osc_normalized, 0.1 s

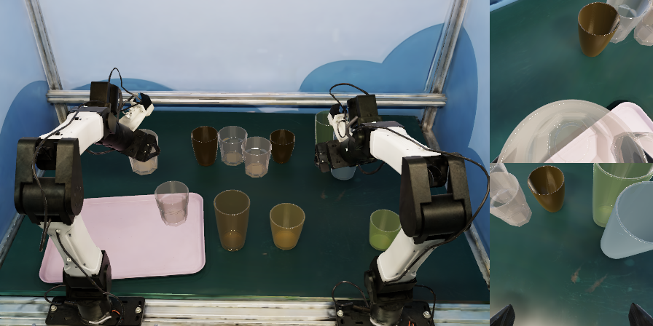R 345 -229 163, 62 22 -75, 32 -95 -2, 97. L 372 250 172, 59 -32 -74, -49 -87 -2, 82. Camera -622 -20 963, 76 1 -65, 2 -100 0

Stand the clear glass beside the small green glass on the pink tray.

[0.085, 0.133, 0.001, -0.005, 0.012, 0.100, -1.00, -0.077, 0.052, -0.039, -0.004, -0.019, -0.043, -0.53]
